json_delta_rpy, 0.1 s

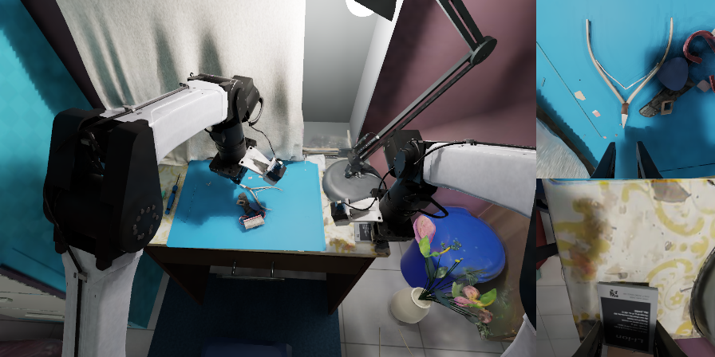R 343 -204 17, 3 8 -100, 100 1 3, 44. L 450 106 50, 7 0 -100, -93 35 -7, 21. Camera 62 -7 570, 59 7 -80, 7 -100 -3

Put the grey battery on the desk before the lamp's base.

{"right": {"grip": 0.36}}
